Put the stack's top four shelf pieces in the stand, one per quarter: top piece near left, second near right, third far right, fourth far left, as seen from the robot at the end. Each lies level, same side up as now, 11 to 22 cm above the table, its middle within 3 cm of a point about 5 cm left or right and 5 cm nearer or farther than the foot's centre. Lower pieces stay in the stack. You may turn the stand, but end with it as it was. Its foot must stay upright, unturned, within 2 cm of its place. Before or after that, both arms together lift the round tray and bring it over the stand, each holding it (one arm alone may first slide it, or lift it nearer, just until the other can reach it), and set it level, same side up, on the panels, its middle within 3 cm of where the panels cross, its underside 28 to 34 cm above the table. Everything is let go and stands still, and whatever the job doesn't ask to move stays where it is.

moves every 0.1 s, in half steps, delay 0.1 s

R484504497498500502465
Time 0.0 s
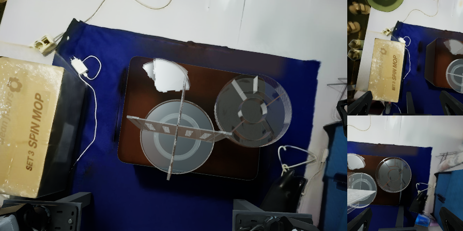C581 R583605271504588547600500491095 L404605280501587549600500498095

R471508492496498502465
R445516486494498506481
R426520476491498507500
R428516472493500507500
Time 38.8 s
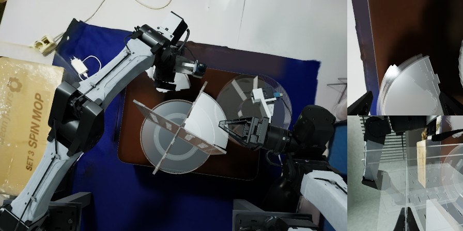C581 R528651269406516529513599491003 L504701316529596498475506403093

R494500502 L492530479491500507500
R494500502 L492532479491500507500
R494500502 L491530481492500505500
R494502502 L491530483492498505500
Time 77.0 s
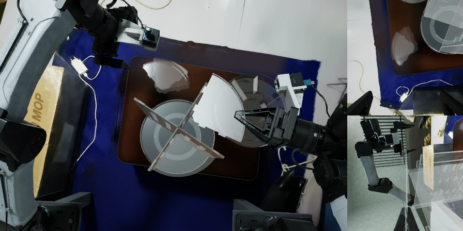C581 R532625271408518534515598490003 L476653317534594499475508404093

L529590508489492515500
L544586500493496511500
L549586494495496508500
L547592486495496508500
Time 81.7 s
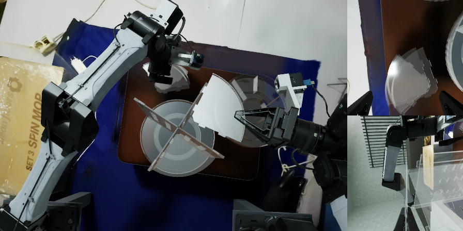C581 R532625271408518534515598490003 L501690317529596498478504403093

R498516494500504500498 L494542479493498507500
R499532488500510502498 L496554478491498509500
R496560478500516502498 L498566474491498509500
R494576473500522500498 L506570476493498507500
R493576487504520498498 L504576476493498507500
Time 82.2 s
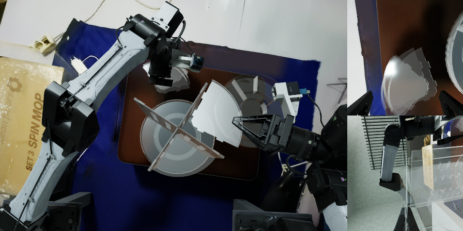C581 R532632267409517537513598487003 L501693316529596497478503402093

R492566499508516499498 L500576478493496509500
R495550508510514499498 L496570480493496509500
R495540510510510499498 L495562484493498509500
R493530507512508499498 L493558483493498507500
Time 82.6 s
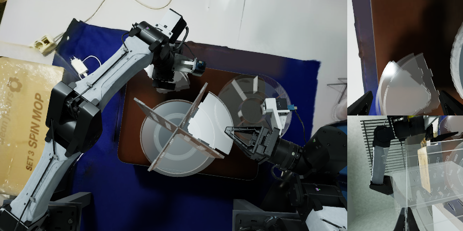C581 R530643265411518542512598484003 L503698315528596497479503402093

R492528505510506499498 L493556483493498507500
R494518504508506499498 L495544484495498508500
R494514502508506497498 L493540483493498507500
R492512501508506497498 L492542479493500509500
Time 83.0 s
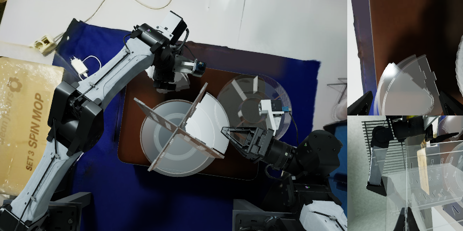C581 R529647266411516543512598486003 L503700316529596497479503402093

R490520497504504498498 L490542479493500509500
R490526497 L489540481493500509500
R490522497 L489538481493500509500
R490518495502506498498 L489538481493500509500
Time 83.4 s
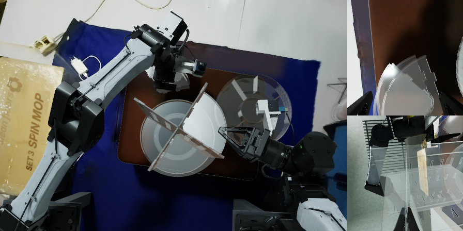C581 R528649266411516543512599488003 L503701315528596497479503402093

R494512498504506498498 L491536481493500507500
R496510498502506498498 L491536483493500507500
R498510496 L491534481493500507500
R498510496 L491534481493500507500
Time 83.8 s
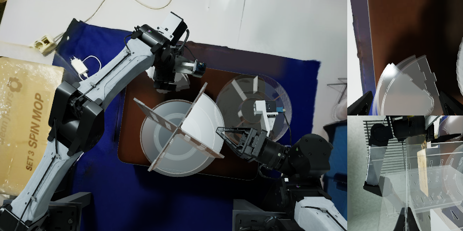C581 R527650266411516543512599489003 L503701315528596497479503402093

R498510496 L491534481493500507500
R498510496 L491536481493500507500
R498510496 L491536481493500507500
R498510496 L491536481493500507500
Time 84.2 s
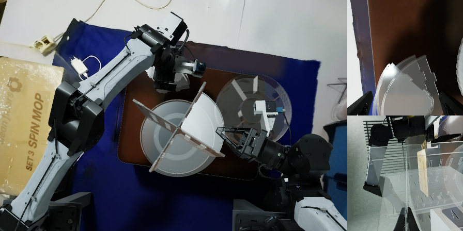C581 R527650266411516544512599489003 L503701315528596497479503402093

R500510496 L491536481493500507500
R500508496 L489534481493500507500
R500504498 L489534481493500507500
R498504498 L491526485495498508500
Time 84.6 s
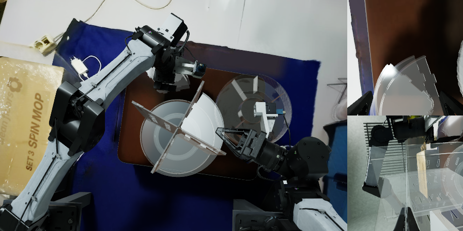C581 R527650265412516546512599489003 L503703315528596496479502402093

R498504498 L493518491496498506500
R500504498 L495514492
R500504498 L494514494
R500504498 L496510496
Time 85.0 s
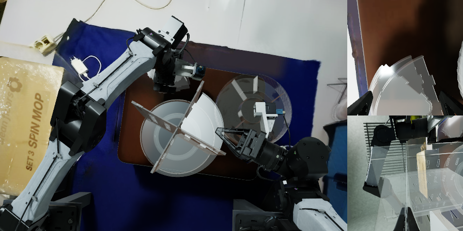C581 R527650265412516546512599489003 L503704314526596495479501402093

R500504498 L496506496
R500504498 L498506498
R500504498 L498506498
L496506498
L496504496
L498502498
